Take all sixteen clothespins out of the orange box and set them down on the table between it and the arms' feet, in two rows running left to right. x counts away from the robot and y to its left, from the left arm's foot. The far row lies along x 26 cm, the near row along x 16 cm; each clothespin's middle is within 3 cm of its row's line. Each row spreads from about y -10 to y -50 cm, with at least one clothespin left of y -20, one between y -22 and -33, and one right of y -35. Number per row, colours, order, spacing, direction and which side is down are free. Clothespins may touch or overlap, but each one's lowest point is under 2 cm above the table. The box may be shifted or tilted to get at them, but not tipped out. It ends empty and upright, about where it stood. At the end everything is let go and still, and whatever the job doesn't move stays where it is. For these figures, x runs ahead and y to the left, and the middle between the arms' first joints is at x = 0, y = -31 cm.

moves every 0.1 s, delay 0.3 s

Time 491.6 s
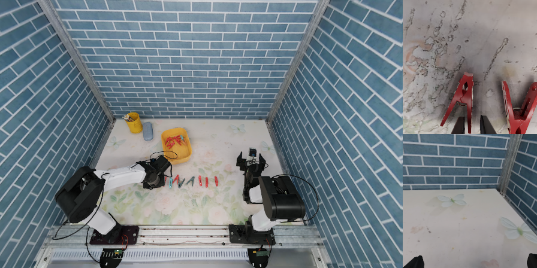C550 R572688372522513597598493479093 L443720341494596527598501518015

L503498502
L502498502
L502498502
L502498502
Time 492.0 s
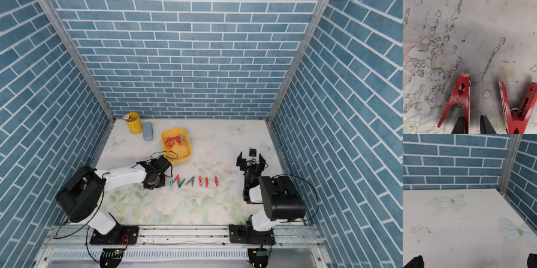C550 R572688372522513597598493479093 L444720341495596527598500517015

L502498502
L501499502
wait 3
L500493499
L500486499500501501500
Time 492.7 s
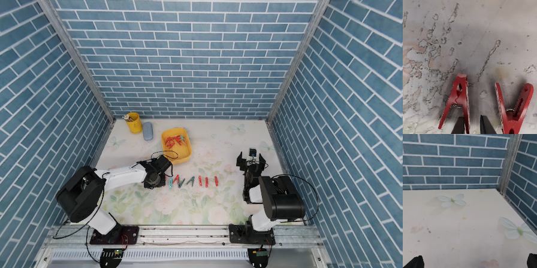C550 R572688372522513597598493479093 L444720342495596528599500517015

L501469505499506503500
L500455511498511505500
L502449527497516507500
L501451537496520509500
L498465546493524512500
L497480548490527515500
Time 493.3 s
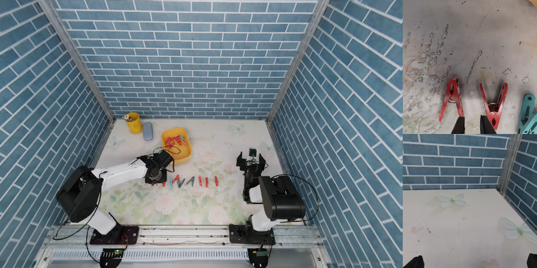C550 R572688372522513597598493479093 L448708348497595530600500509015

L498491550488529516500
L500495553489530516500
L501501554489529515500
L500505553490528514500
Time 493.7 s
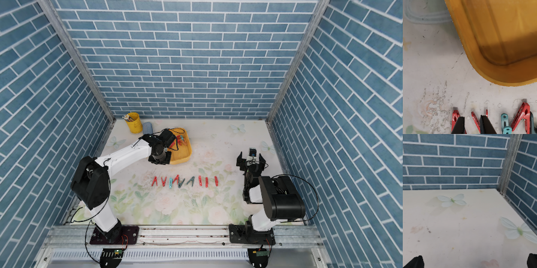C550 R572688372522513597598493479093 L452697368495596528599509486015

L497513539490526513500
L493518525490523513500
L490518507491518511500
L491516501493512509500
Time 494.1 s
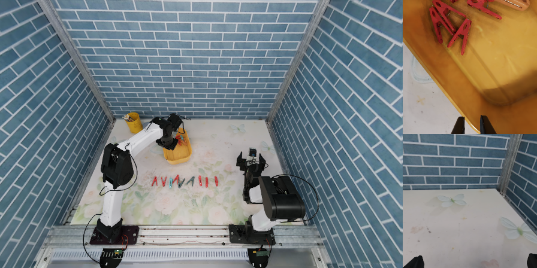C550 R572688372522513597598493479093 L456698390494596525590516460015

L490510498495507506500
L491506499497503504500
L492504500498501503500
L492503500499500503500
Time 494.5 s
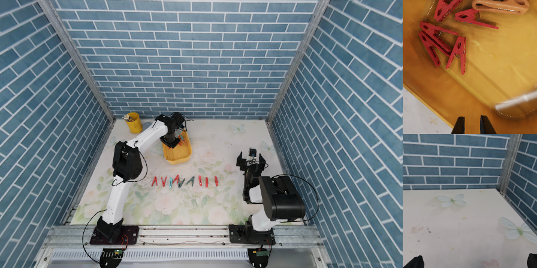C550 R572688372522513597598493479093 L456702392490597520582519445015

L492503500
L492503500
L493503500
L495503499
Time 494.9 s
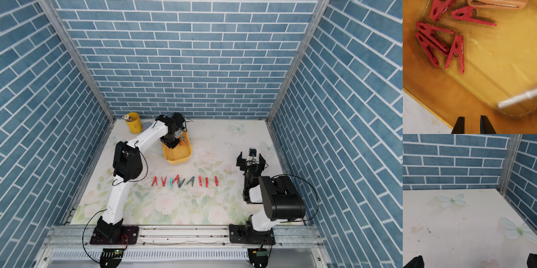C550 R572688372522513597598493479093 L455702392490597520580520444015

L497503499
hold
hold
hold
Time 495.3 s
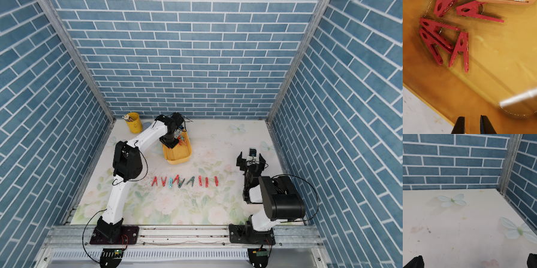C550 R572688372522513597598493479093 L454703392488597519580521444015

L499510508500500503500
L497520516501500505500
L497530522502500507500
L495533523502500507500
L497524520504500505500
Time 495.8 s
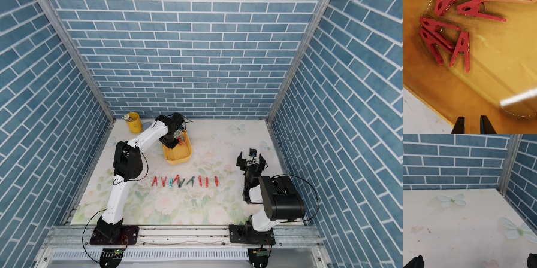C550 R572688372522513597598493479093 L454705394486597519580523444015

L499514518505500503500
L501504514505500501500
L502500512505500500500
L502499509504500500500
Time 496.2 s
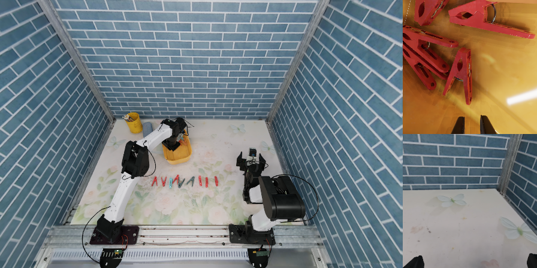C550 R572688372522513597598493479093 L452717398478596517578528444015

L502498507504500499500
L502498506503500499500
L502499505
L501499504
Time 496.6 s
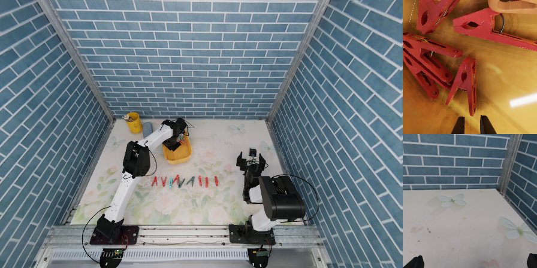C550 R572688372522513597598493479093 L451718399477595519577530444015

L501499503
L500499502
hold
hold
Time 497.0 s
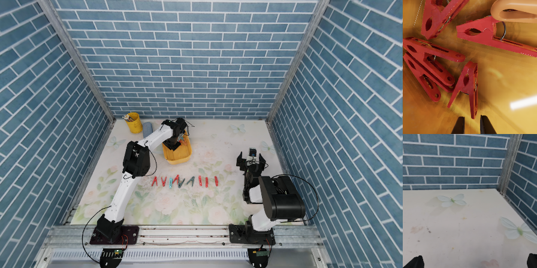C550 R572688372522513597598493479093 L452717400478595521578530445015

hold
hold
hold
L500498500
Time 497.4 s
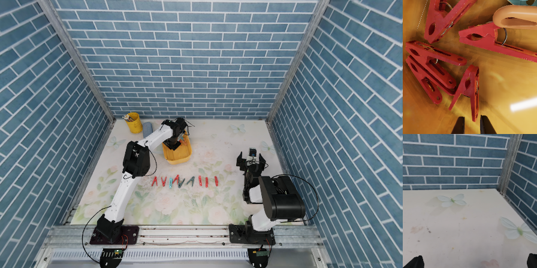C550 R572688372522513597598493479093 L452718401478595521578530445015

L500498500
L500497500
L500500500
L499503500499499500500
L499505500
L499507499498500501500
L500510499
L501511499
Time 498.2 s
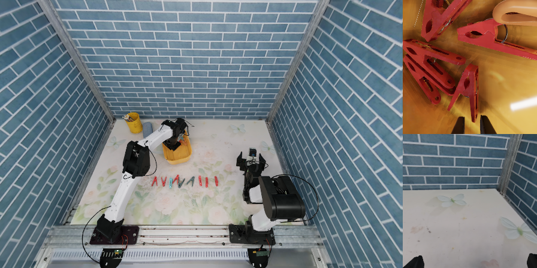C550 R572688372522513597598493479093 L452718400478595521578530445015

L500514498497500501500
L500517497496500502500
L500517497496500502500
L500516497497500501500
L500515497497500501500
L500516497496500501500
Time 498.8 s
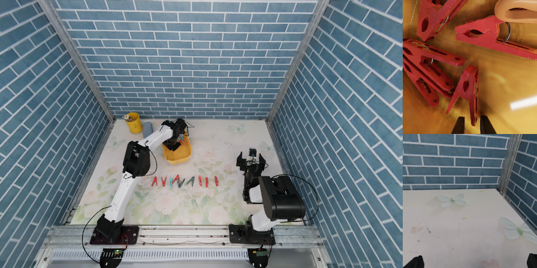C550 R572688372522513597598493479093 L451720400477595519578530444015

L499519495496500501500
L499522495495500501500
L499523495495500502500
L500500500500500500500
hold
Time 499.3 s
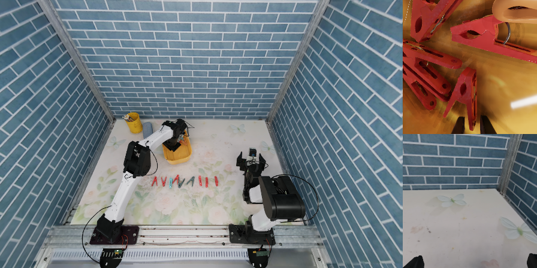C550 R572688372522513597598493479093 L451720400477595519578530444015

hold
hold
L500501499500500500484
L500501499500500500484
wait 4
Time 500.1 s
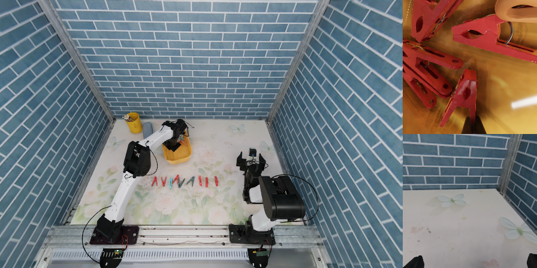C550 R572688372522513597598493479093 L451720400476595519577531445001

hold
hold
hold
hold
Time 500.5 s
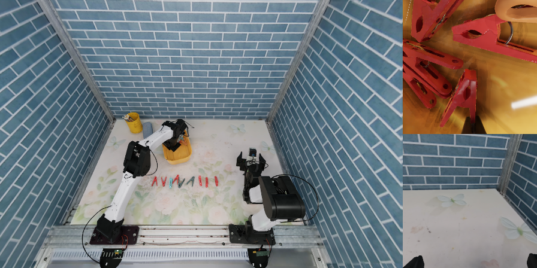C550 R572688372522513597598493479093 L451720400476595520577531445001

L502490501501500499499
L503480503504500498499
L505463506507500497499
L507447508511501495499
L517433496511501495499
L526426483509501496499
L538440462506500498499
L548457446503499499499
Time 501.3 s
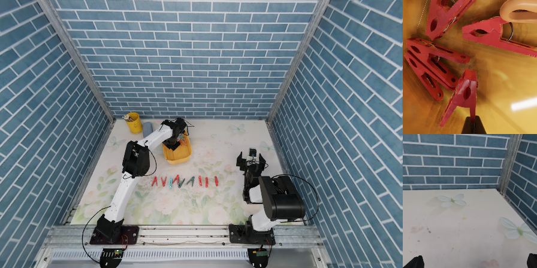C550 R572688372522513597598493479093 L451713401479595524578531446001

L551474436501498497499
L548483435499495495499
L545489438499493491499
L547490440499491488499
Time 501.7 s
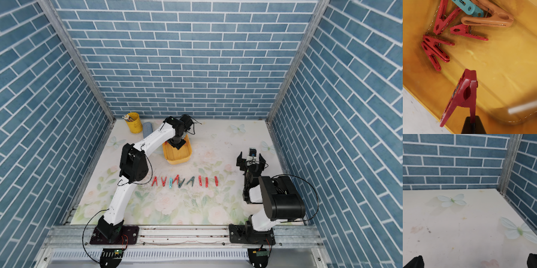C550 R572688372522513597598493479093 L464700390482594528577531444001

L548493439498490486499
L552494441499490483499
L555497439498491482499
L556499440497491481499
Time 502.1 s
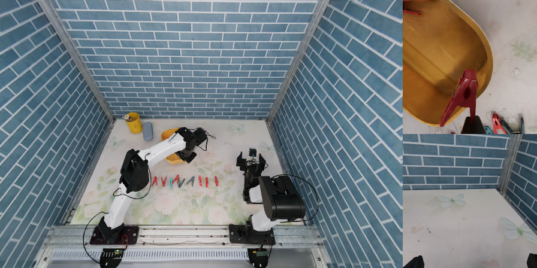C550 R572688372522513597598493479093 L481700366487596523580524445001

L558501442497490480499
L558503442497490480499
L558506442496490481499
L559507442496490482499
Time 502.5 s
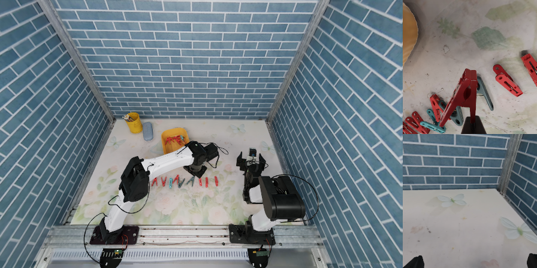C550 R572688372522513597598493479093 L497703345498598518584511447001

L555508449496491483499
L549513455496491485499
L537520467496492489499
L529525475497493493499
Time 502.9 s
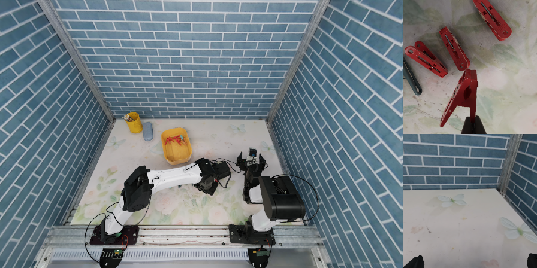C550 R572688372522513597598493479093 L513707324512598513587496451001

L519527487498495496499
L513526494499496498499
L509519498500497498499
L509514499
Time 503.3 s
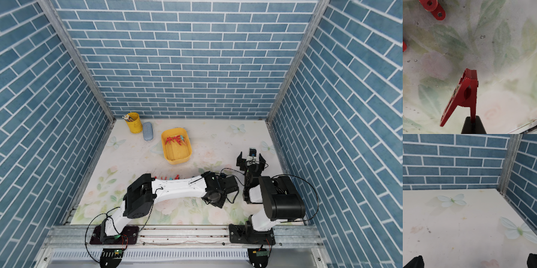C550 R572688372522513597598493479093 L522712315520597511589487456001

L508510499500499499515
L507508498500499499515
L505508498500500500511
L505507498
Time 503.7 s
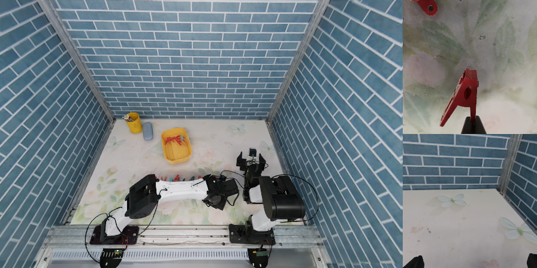C550 R572688372522513597598493479093 L522715315521597511590486458004

L504507498
L504507497
L504506498
L504503499
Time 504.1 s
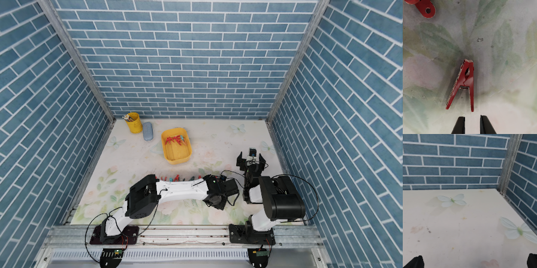C550 R572688372522513597598493479093 L523716315521597512590485458015

L504498500
L504495501
L504495501
L503496501
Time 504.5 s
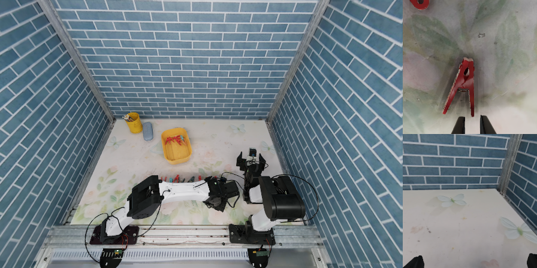C550 R572688372522513597598493479093 L523718314519597511590487458015

L501498501
hold
hold
hold
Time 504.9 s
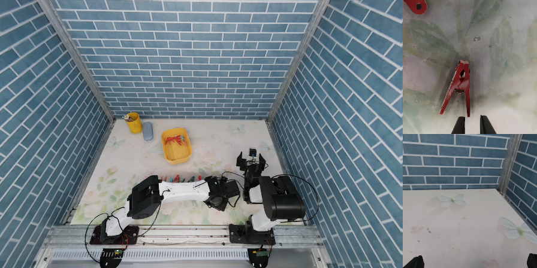C550 R572688372522513597598493479093 L524717314521597511590486458015

L499492500
L499486500
L490473511501495501500
L481463522501491502500
L464459542502485504500
L451455562504480505500
L442457574506476505500
